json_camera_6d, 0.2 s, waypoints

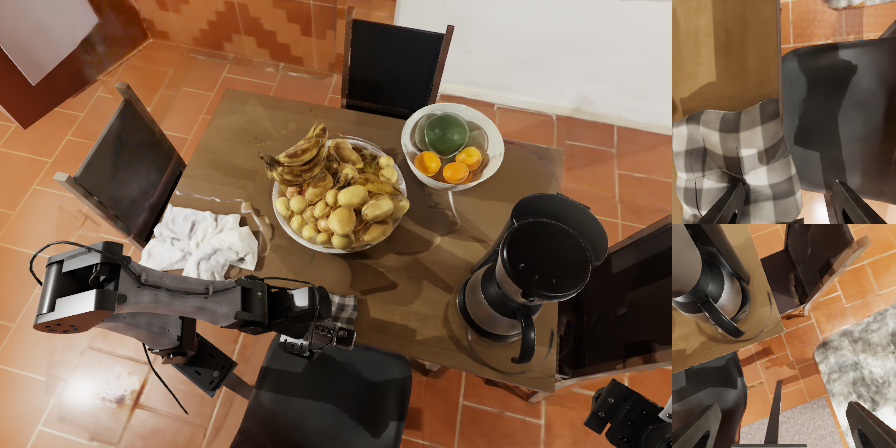R 392 253 568, 27 6 96, 82 51 -26, 92. L -31 227 899, 45 41 79, -27 91 -31, 65. Camera 934, 0 -47 -89
{"right": {"position": [0.392, 0.253, 0.568], "rotation": [0.503, -0.860, -0.083, 0.822, 0.506, -0.260], "gripper": 0.092}, "left": {"position": [-0.031, 0.227, 0.899], "rotation": [0.849, 0.075, -0.523, -0.272, 0.911, -0.310], "gripper": 0.065}}

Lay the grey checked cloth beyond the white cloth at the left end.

{"right": {"position": [0.392, 0.253, 0.568], "rotation": [0.503, -0.860, -0.083, 0.822, 0.506, -0.260], "gripper": 0.092}, "left": {"position": [-0.033, 0.225, 0.889], "rotation": [0.847, 0.075, -0.527, -0.252, 0.928, -0.274], "gripper": 0.064}}
